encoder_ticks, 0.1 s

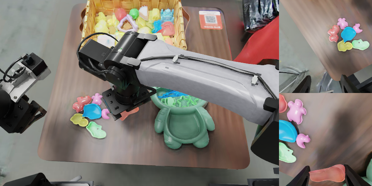R joints 61 137 123 -71 -2 29, 228 118 53, -1 9 -100, 52 -85 -8, 60. L joints 15 58 51 -66 14 50, 201 330 142, 31 -15 -94, -59 -81 -7, 53. Camera 39 81 573, 41 0 -91, -1 -100 0
2741,3609,3448,1240,2024,2384,60,2221,2713,2627,1296,2203,2622,53

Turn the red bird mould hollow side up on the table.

2744,3641,3432,1234,2051,2402,57,2279,2767,2656,1208,2141,2619,55
